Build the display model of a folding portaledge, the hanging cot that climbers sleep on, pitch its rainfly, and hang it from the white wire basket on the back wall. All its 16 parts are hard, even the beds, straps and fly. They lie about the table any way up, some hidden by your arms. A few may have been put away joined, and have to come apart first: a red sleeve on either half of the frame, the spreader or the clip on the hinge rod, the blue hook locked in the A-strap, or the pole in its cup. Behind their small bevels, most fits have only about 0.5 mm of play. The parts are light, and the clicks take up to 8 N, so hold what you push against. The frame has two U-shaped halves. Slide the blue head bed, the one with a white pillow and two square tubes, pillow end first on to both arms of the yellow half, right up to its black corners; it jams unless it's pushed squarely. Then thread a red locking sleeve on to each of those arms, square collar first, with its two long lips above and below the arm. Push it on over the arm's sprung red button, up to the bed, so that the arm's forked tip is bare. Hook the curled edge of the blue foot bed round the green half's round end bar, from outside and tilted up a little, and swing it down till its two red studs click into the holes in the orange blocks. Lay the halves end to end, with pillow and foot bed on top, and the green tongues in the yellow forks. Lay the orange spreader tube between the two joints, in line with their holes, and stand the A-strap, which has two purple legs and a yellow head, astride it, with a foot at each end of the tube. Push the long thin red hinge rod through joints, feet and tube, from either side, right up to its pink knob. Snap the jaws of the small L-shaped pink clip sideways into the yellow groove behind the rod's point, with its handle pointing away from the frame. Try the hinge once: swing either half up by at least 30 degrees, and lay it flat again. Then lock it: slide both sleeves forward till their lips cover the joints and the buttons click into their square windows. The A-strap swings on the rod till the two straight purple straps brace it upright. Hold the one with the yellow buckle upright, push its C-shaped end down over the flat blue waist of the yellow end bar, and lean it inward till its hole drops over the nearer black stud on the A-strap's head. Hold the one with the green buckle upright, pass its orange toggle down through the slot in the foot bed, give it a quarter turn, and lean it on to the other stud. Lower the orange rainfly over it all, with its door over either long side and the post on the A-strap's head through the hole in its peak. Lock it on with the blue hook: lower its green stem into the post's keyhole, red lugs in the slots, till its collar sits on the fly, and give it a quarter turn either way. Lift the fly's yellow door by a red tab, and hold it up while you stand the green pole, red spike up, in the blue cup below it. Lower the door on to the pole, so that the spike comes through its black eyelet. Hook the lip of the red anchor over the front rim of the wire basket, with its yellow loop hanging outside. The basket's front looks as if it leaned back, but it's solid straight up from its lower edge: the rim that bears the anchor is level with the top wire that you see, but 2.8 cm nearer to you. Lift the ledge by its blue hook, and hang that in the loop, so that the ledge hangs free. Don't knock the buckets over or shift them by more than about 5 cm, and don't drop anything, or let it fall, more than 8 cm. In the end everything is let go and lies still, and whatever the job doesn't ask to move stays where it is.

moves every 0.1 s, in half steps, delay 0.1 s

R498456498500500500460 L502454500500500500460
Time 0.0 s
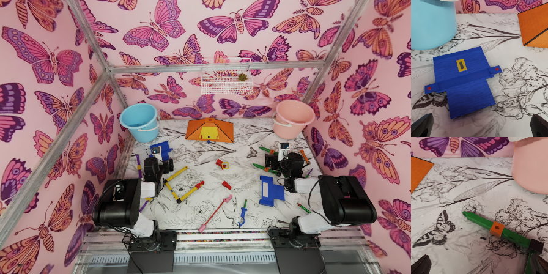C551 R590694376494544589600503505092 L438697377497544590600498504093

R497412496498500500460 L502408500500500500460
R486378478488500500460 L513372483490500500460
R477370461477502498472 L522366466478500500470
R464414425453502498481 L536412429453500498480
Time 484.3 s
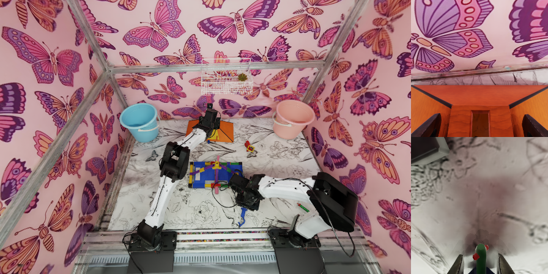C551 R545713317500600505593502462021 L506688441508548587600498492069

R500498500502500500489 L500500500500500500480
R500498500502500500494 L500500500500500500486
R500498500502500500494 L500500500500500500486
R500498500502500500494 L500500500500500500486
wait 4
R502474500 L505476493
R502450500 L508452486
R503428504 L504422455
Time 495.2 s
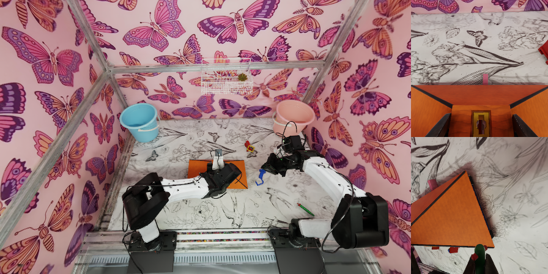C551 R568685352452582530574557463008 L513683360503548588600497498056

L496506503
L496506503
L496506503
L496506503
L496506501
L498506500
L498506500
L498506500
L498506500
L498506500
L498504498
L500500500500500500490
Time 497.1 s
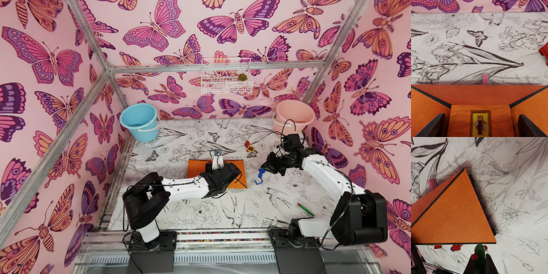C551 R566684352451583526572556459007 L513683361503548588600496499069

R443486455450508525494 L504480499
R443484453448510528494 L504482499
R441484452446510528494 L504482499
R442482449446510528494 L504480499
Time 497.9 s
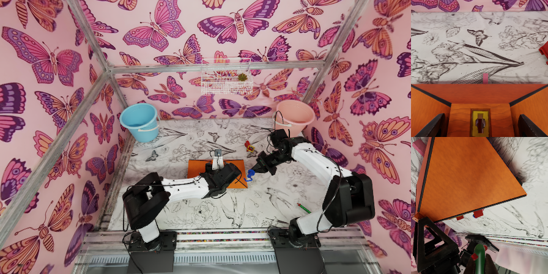C551 R551680345434575497556545430007 L513683359503549587600496499069

R443474455446510528494 L498442423503506495500
R446474457448510528494 L498436421507510493500
R457476463457508522494 L493446438507510493500
R457476465459506522494 L493450440507514493500
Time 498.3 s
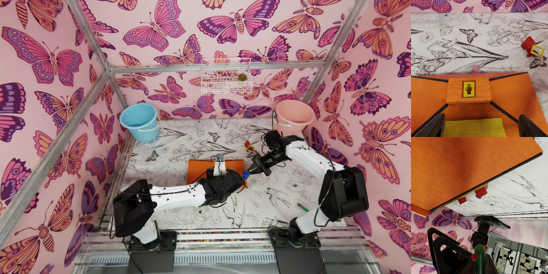C551 R544679340426566484548535419007 L515675348511548587599491492069

R458476467457506522494 L499452439508518490500
R460478469461506521494 L502452443508520490500
R460476469459508522494 L507446438510522486500
R459474467457508522494 L511440439512524486500
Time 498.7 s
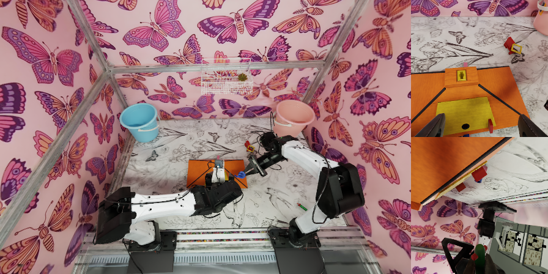C551 R539677338421557477543526414007 L516669338522545587597485482069

R462480468459506522494 L514446443510524486500
R464484470459506520494 L513446447510524486500
R468488471462506517494 L510452454510520488500
R470490471464506517494 L510460455508520490500
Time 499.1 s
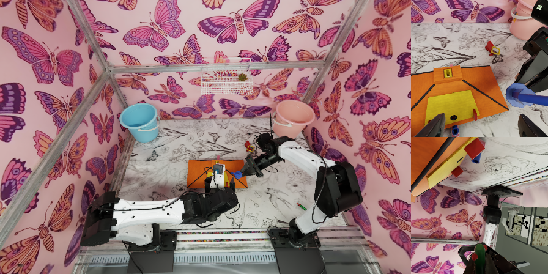C551 R534674335416547473539516409007 L518661329536539585593479470069

R475490474468504516494 L511464461506518491500
R478492478472504513494 L509468470507514493500
R484492480478502512494 L506476479505510495500
R484494478478502512494 L504484487504506497500
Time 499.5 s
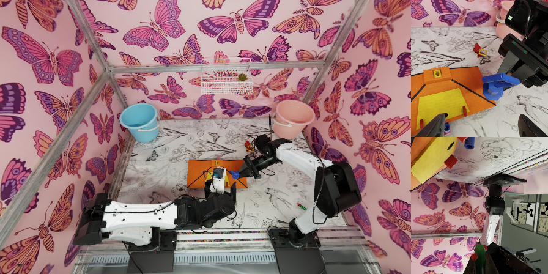C551 R530673333413540470536509407007 L519657323544535582589476462069

R484494477476502512494 L501490492
R481492475474502513494 L501490494
R479490475474502513494 L501490494
R480488477476502514494 L501490494
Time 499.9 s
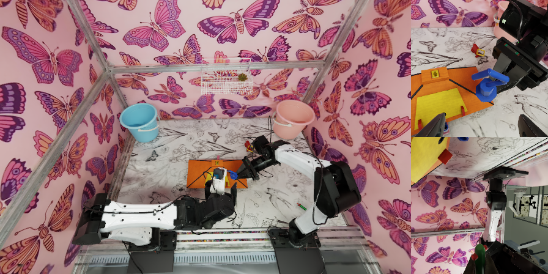C551 R528673332412536469534503406007 L520656323545535582589475461069

R482486477476502514494 L499490496
R486486480482502511494 L498492498
R493484483488500510494 L498494500
R497484484492500510494
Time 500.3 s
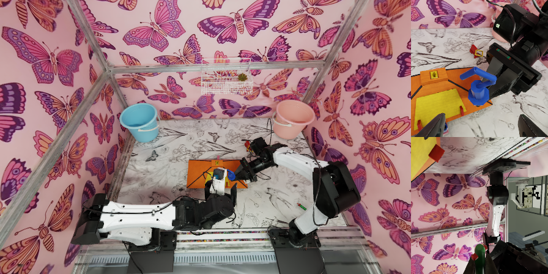C551 R526674331410531468532497405007 L520655322546534582588475460069

R499486482494498509494
R499486482493498507494
R498488480493498507494
R499488482495498505494
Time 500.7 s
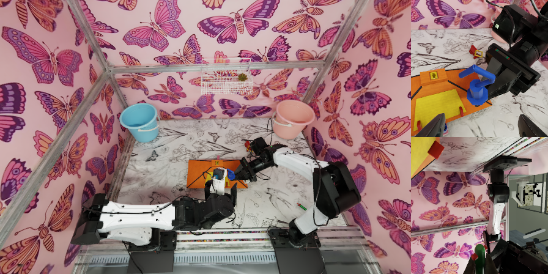C551 R526673331410529468532496405007 L520655322547534582588475460069

R500492488
R499496496
hold
hold
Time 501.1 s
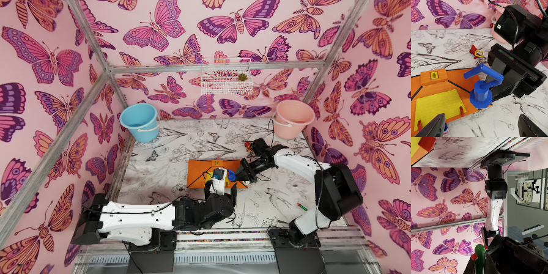C551 R525671329409526467533496406007 L520655322546534582588475460069

hold
hold
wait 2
L509506515500500500463
L513512528502500502463
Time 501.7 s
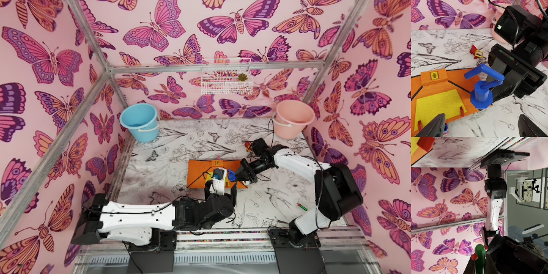C551 R525671329409526467533495406007 L520655322546534582588475460061

L519516535500500502480
L517516527
L520510521
L521506517500506498500
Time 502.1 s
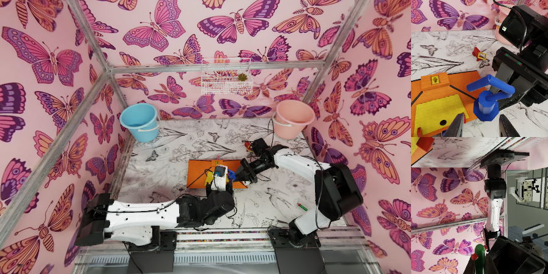C551 R525671329409526467533495406007 L521657326545533583589477461033

L520508519
L519508517
L517510515
L517510515
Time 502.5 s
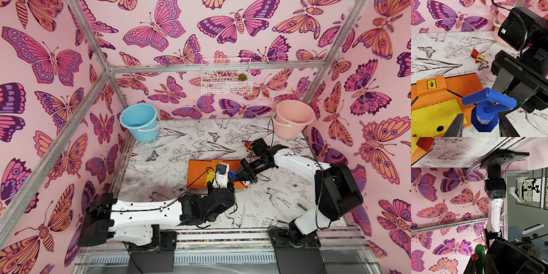C551 R525671329409526467533495406007 L523657328545532583589476461033

L517510517
L517510513
L514508510
L511504504
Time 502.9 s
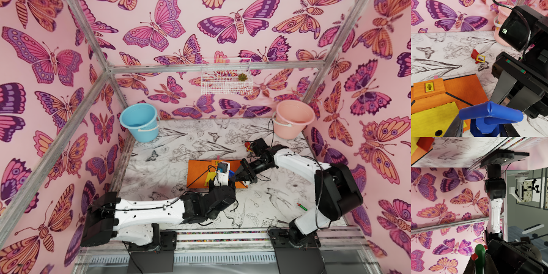C551 R525671329409526467533495406007 L524658330545533583589476461033

L509502504
L509504504
L509504504
L507504503
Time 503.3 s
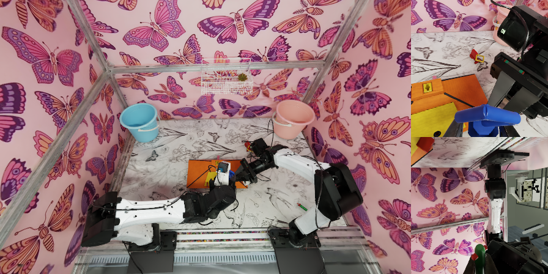C551 R525672329409526467533495406007 L524658331546533583589476460033

L504500501
L504496501
L502496502
L502496502
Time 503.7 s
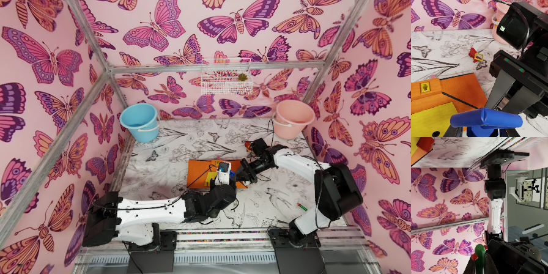C551 R525672329409526467533495406007 L525659331547534582588476459033

L500496500
L500496500
L500494500
L500496500
L500496500
L500496500
L500496500
L500496500
L500496500
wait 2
L500498500500500500473
L500498500500500500473
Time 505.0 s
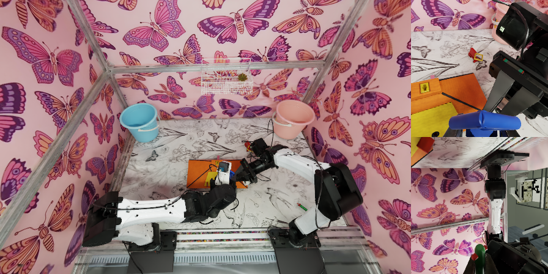C551 R525672329410527467533495406008 L525659331547534582588476459026

L500498500500500500487
L500498500500500500492
L500498500500500500492
L500500500500500502492
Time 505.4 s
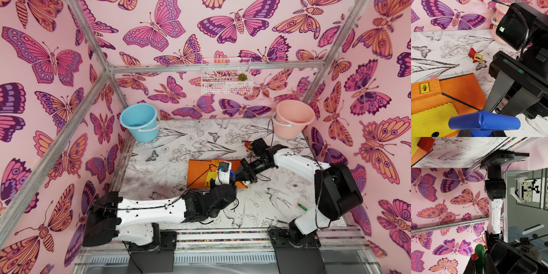C551 R525672329409527467533495406008 L525659331547533582588476459015

hold
hold
hold
hold
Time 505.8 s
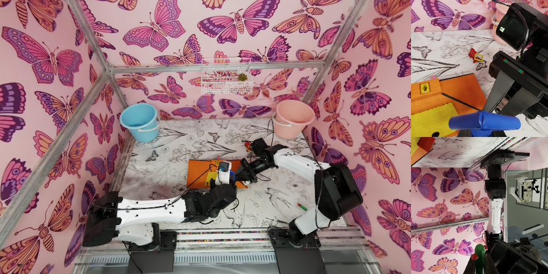C551 R525671329409526467533495406007 L525659331547533582588476459015

R501500494496500501518
R502498489494500501518
R503498491494500501515
R503498491 L498504500
R503498491 L498504500
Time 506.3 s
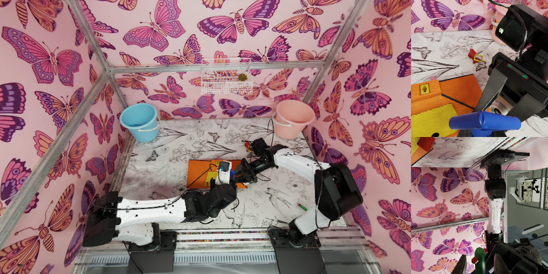C551 R525671329409526467533495406024 L525658331547533582588476459015

R503498491 L498504500
R516496499 L498504500
R530494509498502500500 L498504500
R539488526508502497500 L490504522497490505490
R544482541519504493500 L479502542494482509490
R533484539528502485500 L470500568492472514490
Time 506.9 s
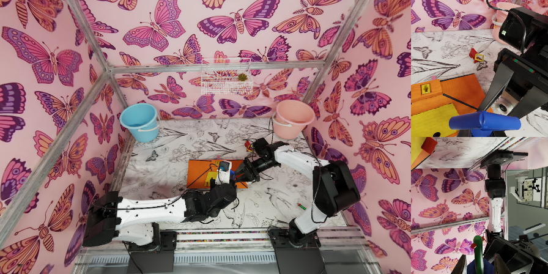C551 R529670331409527468532495405024 L525659332545534582589478460015

R522490533533500478500 L461500580491466518490
R514498522527500479500 L465506563493472516490
R511496527531500478500 L461510564491472518490
R510490531535502480500 L457512567489470520490
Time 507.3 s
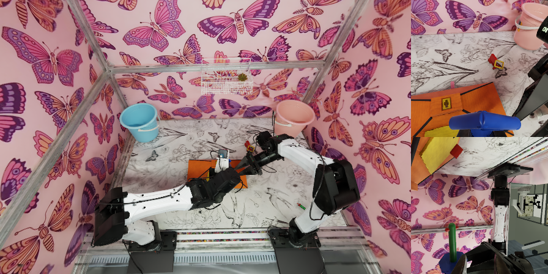C551 R532669337412538472532504405024 L521657344530540587595484474016

R510486531533502482500 L462506560491472516490
R509484537537504481500 L460512562491470518490
R507484541539504479500 L458518560491470520490
R507486537535504481500 L465518553493472516490
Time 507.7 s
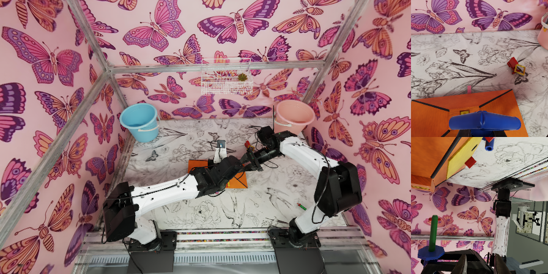C551 R533668341415549478532514406024 L517658355515546588599491488016

R505484542539504481500 L471534532496480511490
R508484543541506480500 L479546510497488507490
R505482540538504483500 L486542502498492502490
R506478544540504483500 L488536502500494502490
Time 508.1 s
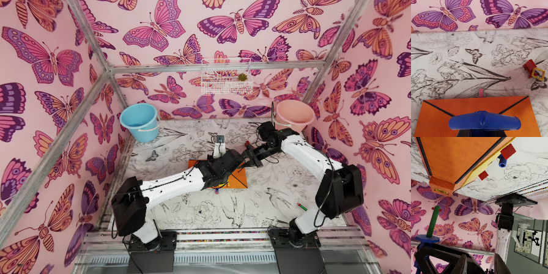C551 R534667345420559487533524409024 L514661360506548587600496495016

R506478544540506483500 L491524504500494500490
R505480542538506483500 L491514504502494500490
R504480534532504488500 L491512504502494500490
R504478534529504491500 L491512504502494500490
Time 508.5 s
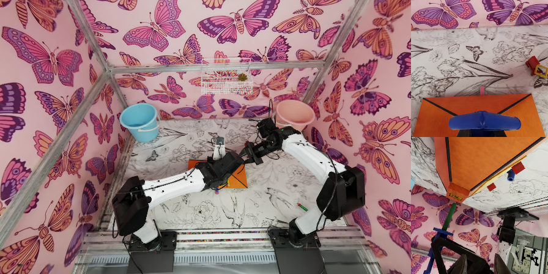C551 R534666349425566495534532412024 L514663360505549587600497496016

R504478536529504491500 L491514504500494500490
R504476536531504490500 L491512504
R502474536533504490500 L492508503
R502474536533504490500 L496506501
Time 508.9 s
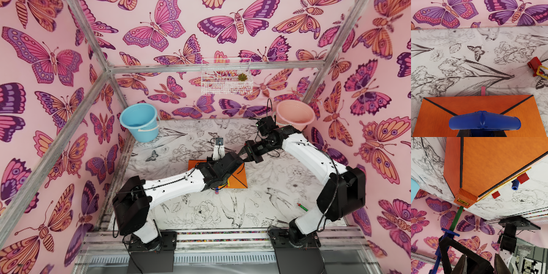C551 R535666351429570500535536413024 L513664361504549587600497497016

R502472532530502495500
R501472528526502497500
R502474522522502498500
R502474520520500500500
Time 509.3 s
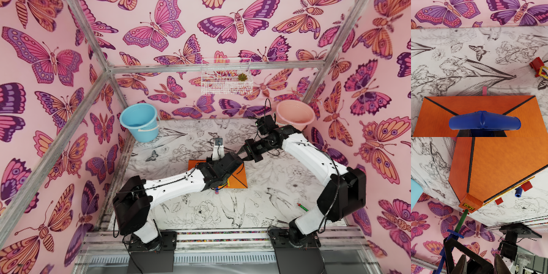C551 R535665353431573504536539415024 L512665361503549587600497499016

R499474518518500501500
R499474516518500501500
R499476514516500501500
R498484511513500502500
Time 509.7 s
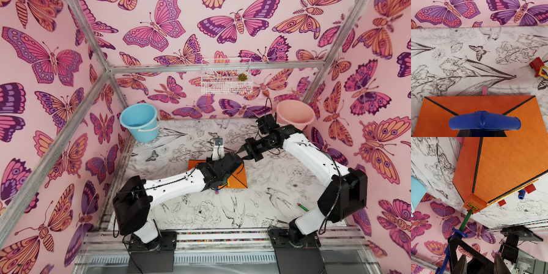C551 R535664355432573508536543417024 L512665361503549587600497499016

R499494506506500501500
R499500504
hold
hold
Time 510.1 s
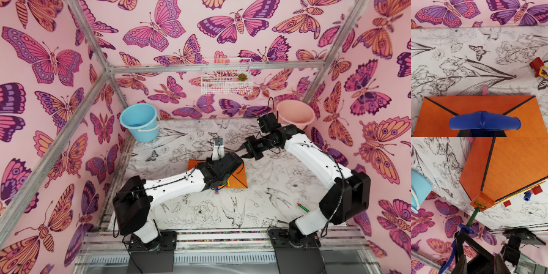C551 R535662356431572511536547419024 L512665361503549587600497499016

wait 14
L498502500500504500490
L498506502498506500490
L498510502498506500490
L502504502
L502504502
L502508502
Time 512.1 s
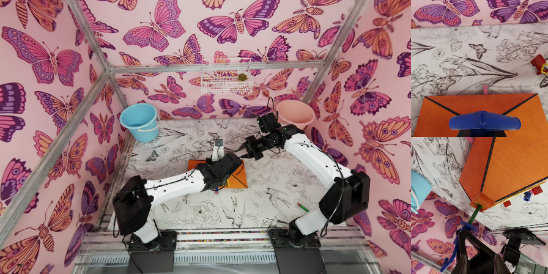C551 R535662356431572511536547419024 L512667361503549587600498497016

L500508502
L500508502
L500510502
L502510502
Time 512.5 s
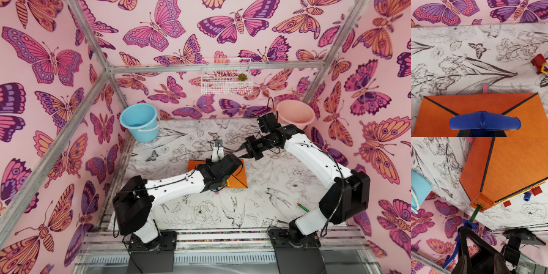C551 R535662356431572511536547419024 L512668361504549587600497497016

L502508502
L502506502
L502504502
L502504502
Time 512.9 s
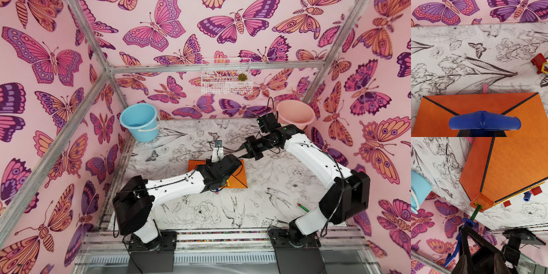C551 R535662356431572511536546419024 L512669361504549587600497497016

L502504502
hold
hold
hold
hold
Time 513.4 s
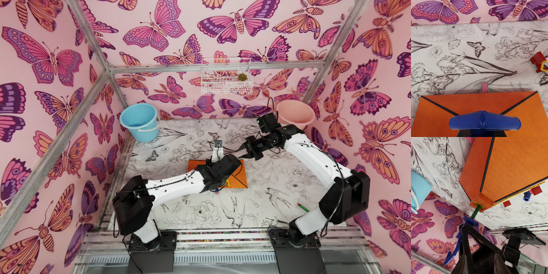C551 R535662356431572511536546419024 L512669361505549587600497496016

hold
L502500498502500500509
L503502495
L504500497
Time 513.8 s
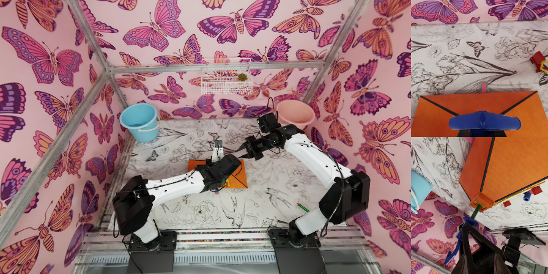C551 R535662356431572511536546419024 L512669361505549587600497496016

L504498497
L502500498
L502504498
L502508498
L502512498
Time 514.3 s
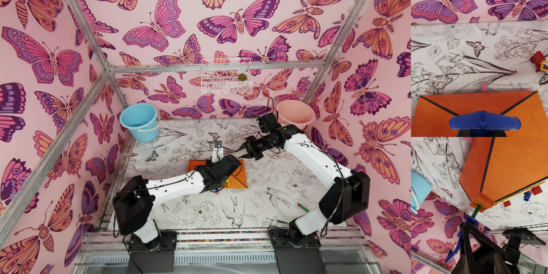C551 R535662356431572511536546419024 L512670361505549587600496496016

L502514500
L502516500
L502516500
L502514500
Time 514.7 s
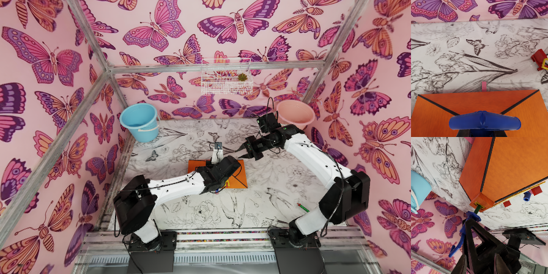C551 R535662356431572511536546419024 L512672361505549587600497496016

L502514500
L502514500
L502514500
L502514500
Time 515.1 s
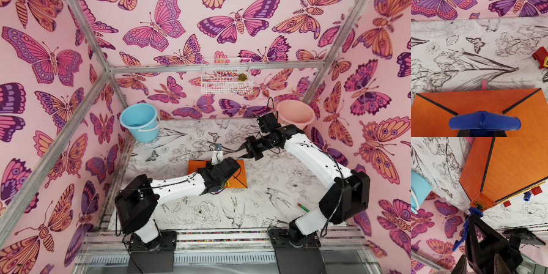C551 R535662356431572511536546419024 L512675361505549587600497496016

L502514500
L502514500
L502514500
L502514500
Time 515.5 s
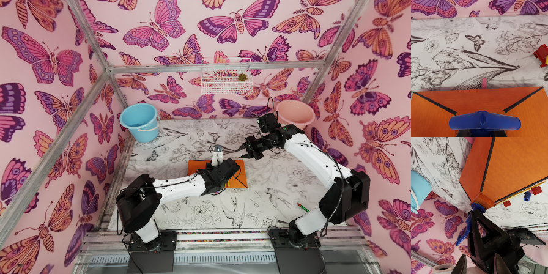C551 R535662356431572511536546419024 L512677361505549587600497496016

L502510500
L502504500
L502504498
L502504498
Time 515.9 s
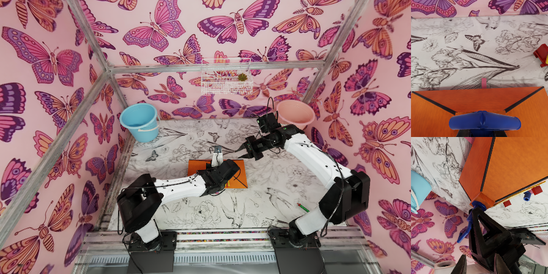C551 R535662356431572511536546419024 L513678361506549587600496496016

L502504498
L500504498
L500504500
L498504500
L498504500
L498504498
L500504498
L500504498
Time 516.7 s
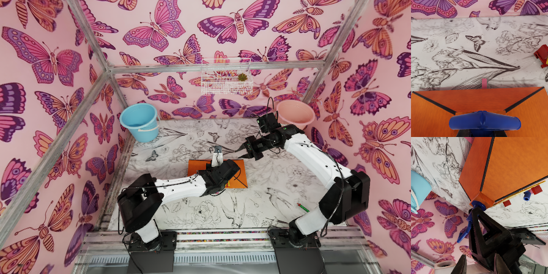C551 R535662356431572511536546419024 L513678361505548587600496496016

L498504500
L498504500
L498504500
L500504498
L500504498
L500504498
L500504498
hold
hold
L500500500
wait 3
R524512488503486495508 L500498500500514500505
R551524477506474489508 L500498502500530500500
R569536465511460484500 L504498499500544500500
R580542459513454481500 L504496501500552500500
R578546449513448481500 L510496500500558502500
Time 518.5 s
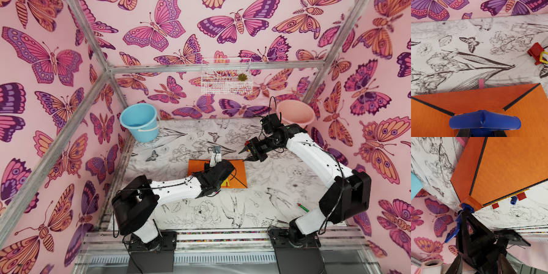C551 R541664354433574506546547425032 L512678361515547587599495485016

R579550443511446480500 L510498498501558504500
R580554439511446480500 L511498496503560506500
R584554438510444478500 L509498494503560506500
R584554438512444476500 L511498492503560504500
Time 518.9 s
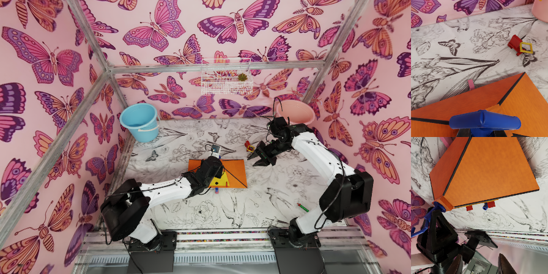C551 R551669349438579498565549442032 L513678361537548580592495461016

R587550440512444476500 L510498490503562504500
R586550438512444476500 L510498488503562504500
R588546437512444477500 L509498484503562504500
R588542437514442477500 L507500482503562504500
